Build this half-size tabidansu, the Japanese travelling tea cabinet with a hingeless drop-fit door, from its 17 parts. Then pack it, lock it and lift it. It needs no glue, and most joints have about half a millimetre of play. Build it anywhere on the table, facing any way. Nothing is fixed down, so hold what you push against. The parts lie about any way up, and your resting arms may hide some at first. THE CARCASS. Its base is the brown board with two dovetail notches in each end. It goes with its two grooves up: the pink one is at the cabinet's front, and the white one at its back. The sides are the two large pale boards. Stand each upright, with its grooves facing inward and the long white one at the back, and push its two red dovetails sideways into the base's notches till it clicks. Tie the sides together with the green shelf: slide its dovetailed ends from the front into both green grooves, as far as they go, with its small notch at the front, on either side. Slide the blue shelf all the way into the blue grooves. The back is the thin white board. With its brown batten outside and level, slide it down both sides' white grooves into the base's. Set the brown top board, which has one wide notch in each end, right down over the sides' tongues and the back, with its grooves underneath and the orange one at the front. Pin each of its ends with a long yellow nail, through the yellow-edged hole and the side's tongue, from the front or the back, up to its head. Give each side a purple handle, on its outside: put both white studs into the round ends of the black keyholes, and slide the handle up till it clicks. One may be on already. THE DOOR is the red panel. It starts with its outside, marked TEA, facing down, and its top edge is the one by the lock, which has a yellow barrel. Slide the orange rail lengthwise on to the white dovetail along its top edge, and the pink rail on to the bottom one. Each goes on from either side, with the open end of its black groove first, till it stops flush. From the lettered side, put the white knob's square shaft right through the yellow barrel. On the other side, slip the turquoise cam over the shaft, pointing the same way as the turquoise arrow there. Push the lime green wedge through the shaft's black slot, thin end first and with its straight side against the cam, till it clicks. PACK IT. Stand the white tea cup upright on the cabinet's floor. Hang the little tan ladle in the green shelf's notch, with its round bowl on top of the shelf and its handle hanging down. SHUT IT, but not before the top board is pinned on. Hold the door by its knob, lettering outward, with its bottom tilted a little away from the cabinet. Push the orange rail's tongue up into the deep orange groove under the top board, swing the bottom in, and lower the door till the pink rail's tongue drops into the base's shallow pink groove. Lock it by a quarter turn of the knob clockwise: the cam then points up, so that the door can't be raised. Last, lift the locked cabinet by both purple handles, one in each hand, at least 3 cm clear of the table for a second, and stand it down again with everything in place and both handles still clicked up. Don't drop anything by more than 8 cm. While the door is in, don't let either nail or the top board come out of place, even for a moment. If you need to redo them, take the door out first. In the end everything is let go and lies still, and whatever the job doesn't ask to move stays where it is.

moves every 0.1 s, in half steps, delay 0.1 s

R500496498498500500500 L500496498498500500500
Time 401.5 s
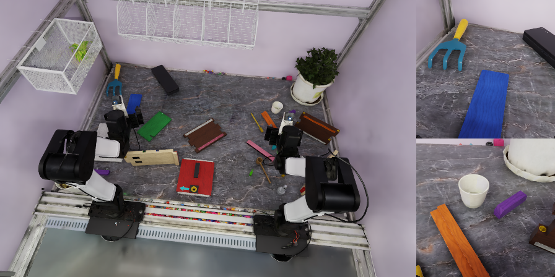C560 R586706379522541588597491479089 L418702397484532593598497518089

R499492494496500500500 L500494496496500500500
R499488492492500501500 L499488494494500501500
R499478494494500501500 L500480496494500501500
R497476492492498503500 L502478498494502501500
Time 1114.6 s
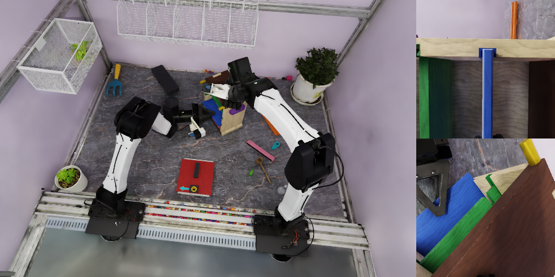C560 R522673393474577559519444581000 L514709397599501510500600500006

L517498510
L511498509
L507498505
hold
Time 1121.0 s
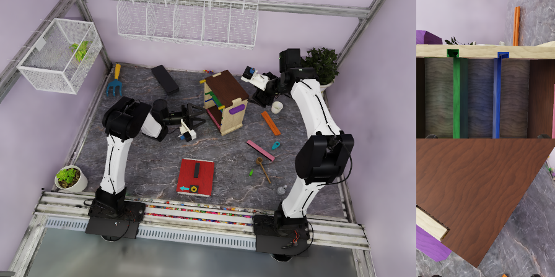C560 R550671395453576545544476587060 L504705392599500513500600498067

R558434550543508521500 L493482495
R568450549539508522500 L496488496
R562442547538508516500 L498496498
R560448550540508516500
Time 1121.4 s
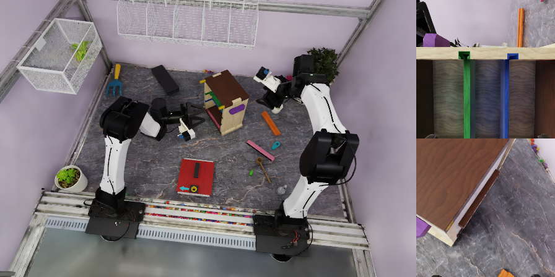C560 R559675397448570548551481584060 L503702391599500512500600500067

R558466550536506516500
R566488549532508517500
R558476550533508510500
R560484552533508508500
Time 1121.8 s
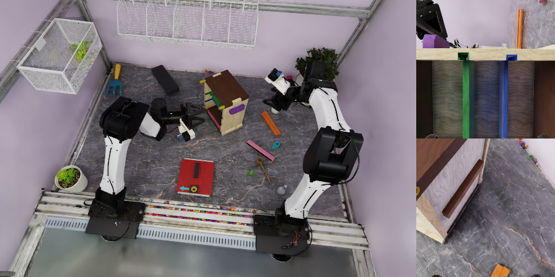C560 R567679398444565551557486581060 L503702391599500512500600500067

R558488552533506510500
R568500551532508513500
R560490548529506507500
R561492545531506507500
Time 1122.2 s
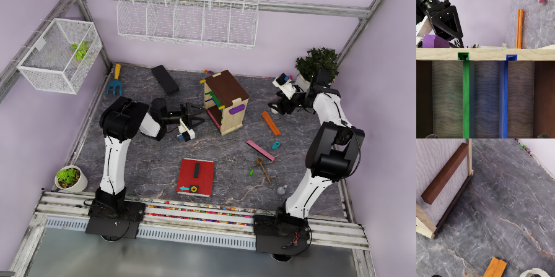C560 R575687400441561553562492578060 L503702391599500512500600500067

R558492548533506504500
R566504547531506507500
R557496544528506503500
R559500544528506503500
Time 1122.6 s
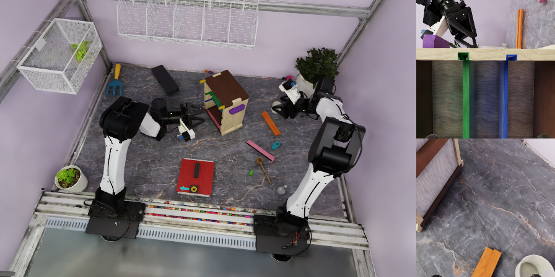C560 R581696401439558555565497576060 L503702391599500512500600500067

R557502542530506503500
R563514543531506505500
R557506540528506501500
R557506538526506499500
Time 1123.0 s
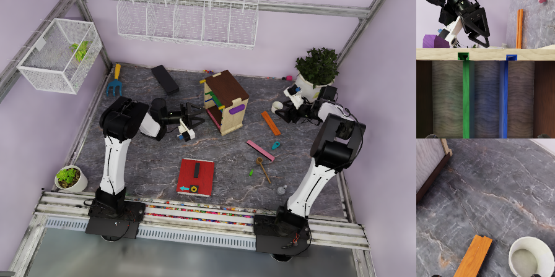C560 R587705403438554556568503573060 L503702391599500512500600500067

R553500538528506497500
R553502538528506497500
R552504534526506495500
R544488533525504493500
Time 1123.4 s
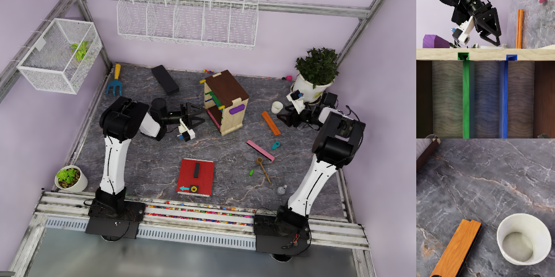C560 R592713403437553557570507571060 L503702391599500512500600500067

R538480532525504491500
R536476532525502491500
R536480532525502491500
R538482532525504491500
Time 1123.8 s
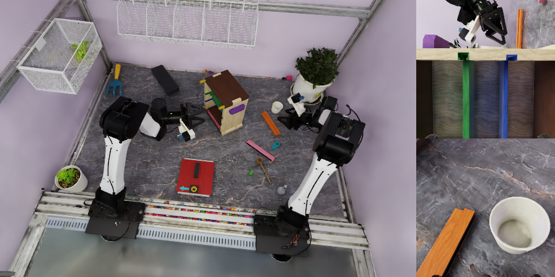C560 R593717403437553557571509570060 L503702391599500512500600500067

R538478532525504489500
R536474534525502489500
R536476532525502489500
R536478532525502489500
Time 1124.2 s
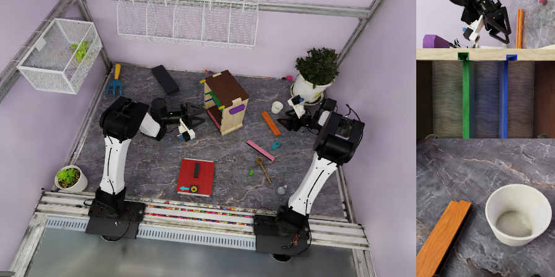C560 R594720403437553557571511569060 L503702391599500512500600500067

R536468534525502489500
R534460534527502489500
R534458536529502487500
R534456536529502487500
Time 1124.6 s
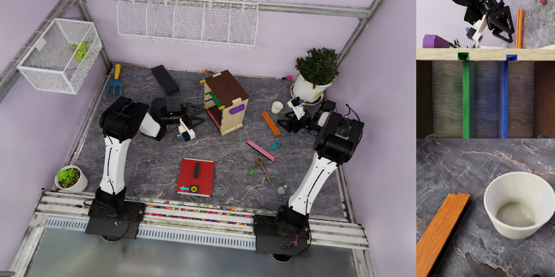C560 R594722402437554556572513569060 L503702391599500512500600500067

R532456537529502487500
R530458535527502489500
R524462532523500489500
R515466524519500492500
